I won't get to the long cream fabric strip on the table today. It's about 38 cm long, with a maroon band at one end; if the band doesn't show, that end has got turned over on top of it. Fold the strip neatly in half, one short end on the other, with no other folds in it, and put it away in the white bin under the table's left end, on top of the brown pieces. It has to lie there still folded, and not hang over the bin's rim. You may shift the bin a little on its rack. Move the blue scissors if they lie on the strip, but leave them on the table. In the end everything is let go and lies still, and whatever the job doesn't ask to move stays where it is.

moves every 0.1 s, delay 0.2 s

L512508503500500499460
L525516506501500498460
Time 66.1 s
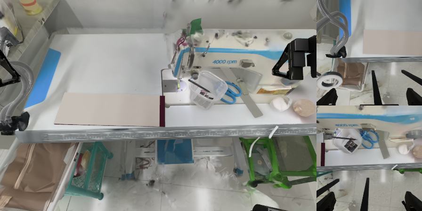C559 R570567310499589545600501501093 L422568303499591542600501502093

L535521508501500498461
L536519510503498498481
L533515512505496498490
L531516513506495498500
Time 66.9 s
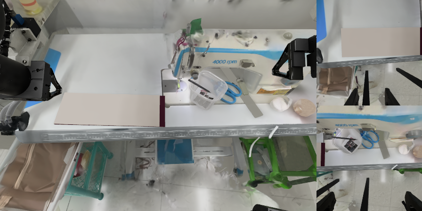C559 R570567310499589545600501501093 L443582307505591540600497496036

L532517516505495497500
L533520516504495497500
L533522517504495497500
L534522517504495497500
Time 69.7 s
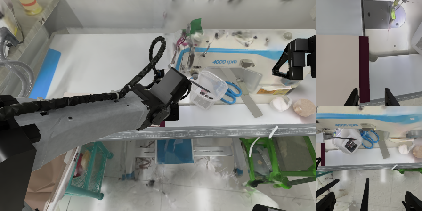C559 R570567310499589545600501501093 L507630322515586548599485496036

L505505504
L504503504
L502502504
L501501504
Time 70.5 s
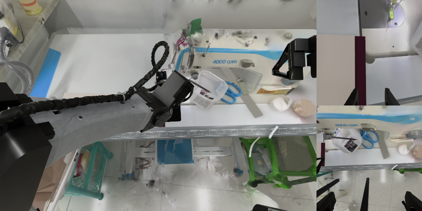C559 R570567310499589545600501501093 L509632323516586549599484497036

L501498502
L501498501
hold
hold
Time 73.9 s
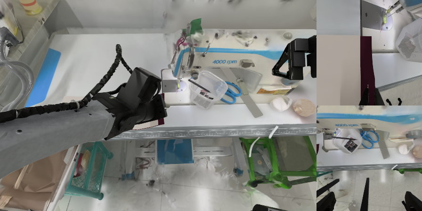C559 R570567310499589545600501501093 L504625320541578547588453501009

L504480506505500496491
L503485506504500497491
L503491505503500498491
L502495504
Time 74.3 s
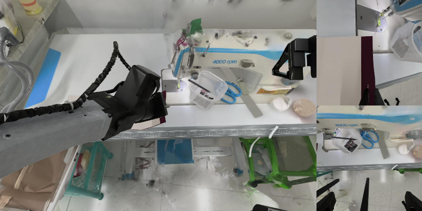C559 R570567310499589545600501501093 L505621320544575549587450499009

L502496504
L501496503
L501497503
L500498502
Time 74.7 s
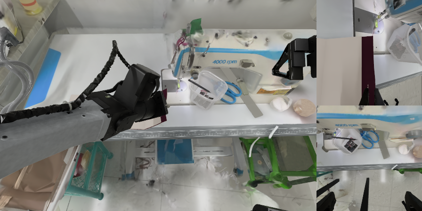C559 R570567310499589545600501501093 L505620321545575549586449499009

L500499502
hold
hold
hold
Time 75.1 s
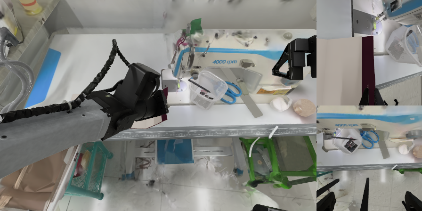C559 R570567310499589545600501501093 L505620321545574550586449498009

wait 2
L494479503500499493491
L488457507500499485491
L484437510500498478491
L486428508500499474491
L486436505498501474491
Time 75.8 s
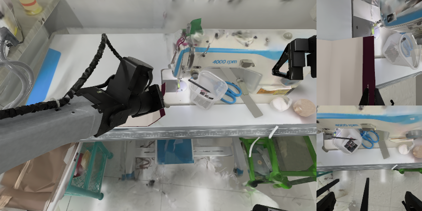C559 R570567310499589545600501501093 L502613324549570552582442500009

L483449502496502474491
L475471501495499480491
L470485501495497485491
L472493501497496489491
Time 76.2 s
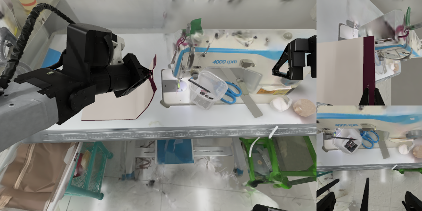C559 R570567310499589545600501501093 L494592330563553557564423501009

L469506500497494491491
L468516501498492492491
L467519501499491493491
L469523501500489495491
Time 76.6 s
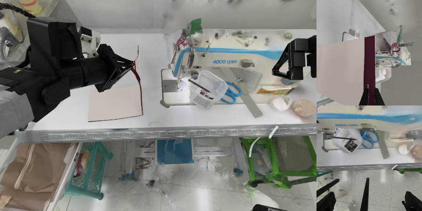C559 R570567310499589545600501501093 L482589333563547562555417507009

L471524501501488496491
L471527501502487497491
L479520502501490498491
L479523501501488500491
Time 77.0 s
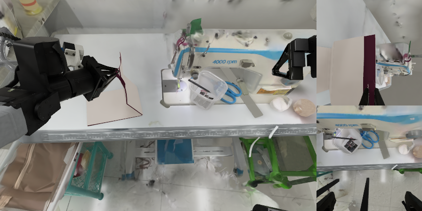C559 R570567310499589545600501501093 L471597333557546568551415515009

L479526499500487502491
L474536496498485504491
L472541494497483506491
L473542493497482507491
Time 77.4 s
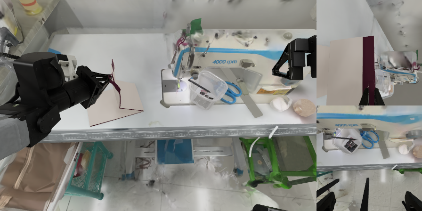C559 R570567310499589545600501501093 L465604333549546574550415520009

L475541492496483507491
L476543489495483509491
L477545487493484510491
L479546485492485510491
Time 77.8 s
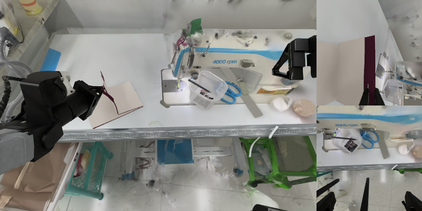C559 R570567310499589545600501501093 L458614330534551579551420530009

L476557479487485513491
L472567473482484516491
L474566471481487515491
L476563471480490514491
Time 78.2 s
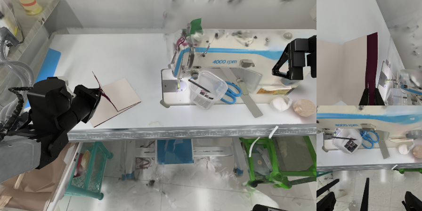C559 R570567310499589545600501501093 L456616331525547584550419531009

L476563469478491514491
L478564468477493513491
L480564467476494512491
L482564467476495512491
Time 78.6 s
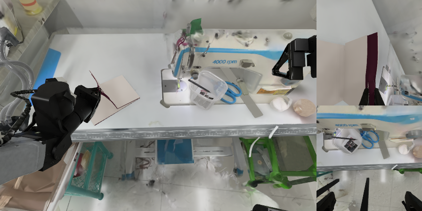C559 R570567310499589545600501501093 L454616332519545587550419531009

L483563467476495512491
L484563467476496511491
L485563467476496511491
L486563466476497511491
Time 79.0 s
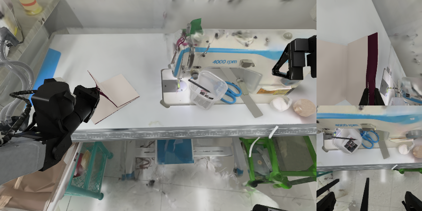C559 R570567310499589545600501501093 L453616332517545588550419532009

L486563467476497510491
L487563466476498510491
L487564465476497511491
L487564465476497510491
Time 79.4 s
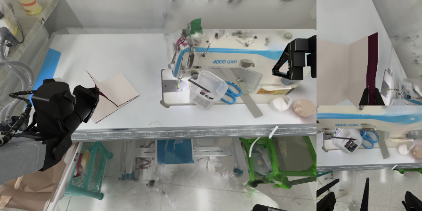C559 R570567310499589545600501501093 L453616332515545588550420533009

L487564466476498510491
L488563466476498510491
L489563465477498510491
L489548472483496509491
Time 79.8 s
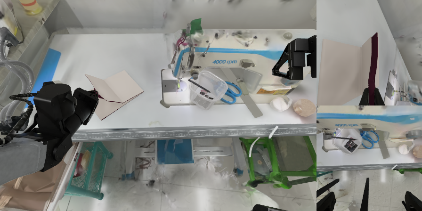C559 R570567310499589545600501501093 L451622330512552585552424539009

L491536478488497508491
L493529481490498506491
L495523484492499505491
L496521485492499504527
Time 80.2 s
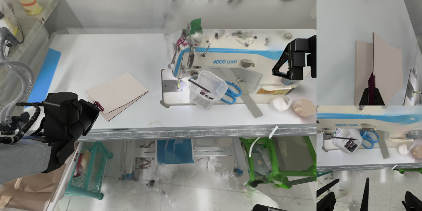C559 R570567310499589545600501501093 L448631325506562578554432549009

L496521485492499504527
L496521485492500504521
L497519486493500504500
L498513490495500503500
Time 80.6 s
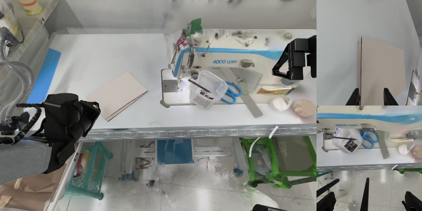C559 R570567310499589545600501501093 L448632324505563578555433551034

L500506495
L498501501493503500500
L497501503486505500500
L497498506481507499500
